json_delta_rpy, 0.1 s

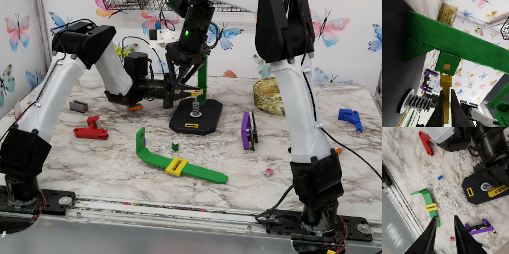R 285 17 189, 0 30 -95, 87 -46 -14, 30. L 457 -5 79, 5 -100 -5, 33 -3 95, 10. Camera -722 -154 617, 87 12 -48, 14 -99 0

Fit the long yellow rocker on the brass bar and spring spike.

{"left": {"position": {"x": 0.7, "y": -0.2, "z": 0.2}, "grip": 0.00}}
